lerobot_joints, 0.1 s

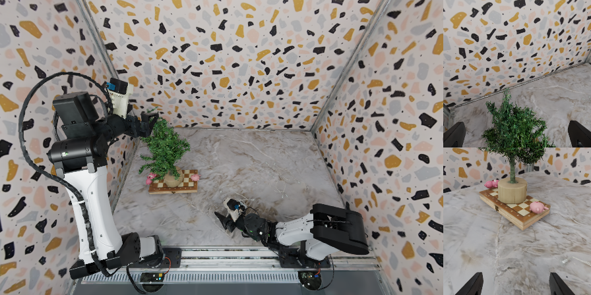R joints 73 89 19 54 22 7, 169 39 104, 62 74 -26, 77 -64 0, 64. L joints 14 78 118 -62 35 15, 314 296 502, 89 -36 -28, -38 -92 -1, 91. Camera -130 67 873, 64 -3 -77, 0 -100 4
{"right_j1.pos": 72.8, "right_j2.pos": 89.3, "right_j3.pos": 19.3, "right_j4.pos": 54.2, "right_j5.pos": 22.1, "right_j6.pos": 6.7, "right_grip.pos": 69, "left_j1.pos": 14.5, "left_j2.pos": 77.6, "left_j3.pos": 117.9, "left_j4.pos": -61.7, "left_j5.pos": 34.8, "left_j6.pos": 14.8, "left_grip.pos": 99}

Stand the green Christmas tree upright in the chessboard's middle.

{"right_j1.pos": 72.8, "right_j2.pos": 89.3, "right_j3.pos": 19.3, "right_j4.pos": 54.2, "right_j5.pos": 22.1, "right_j6.pos": 6.7, "right_grip.pos": 70, "left_j1.pos": 14.4, "left_j2.pos": 78.3, "left_j3.pos": 118.3, "left_j4.pos": -64.6, "left_j5.pos": 33.8, "left_j6.pos": 15.3, "left_grip.pos": 100}
